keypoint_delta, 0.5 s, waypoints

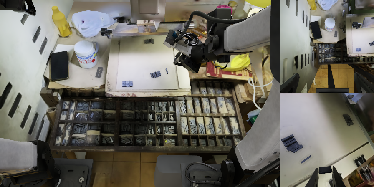R 121 512 482, -52 72 47, 40 -29 87, 21. L -278 239 371, 2 88 47, 100 0 -4, 92. Camera 556, -1 83 55, 100 2 0

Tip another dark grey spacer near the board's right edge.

R504520492497497498494503490 L500500500
